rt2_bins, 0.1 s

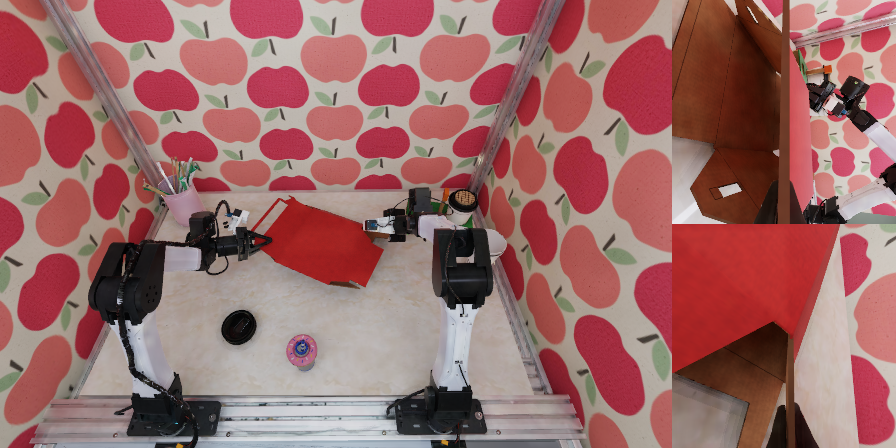R 523 -205 66, 49 59 -64, 79 0 61, 3. L 436 130 110, 30 -93 -23, -16 -28 95, 3. Camera -139 -82 861, 65 1 -76, -1 -100 -2

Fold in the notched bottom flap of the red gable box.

0 128 128 129 133 138 127 255 129 127 130 127 129 128 255
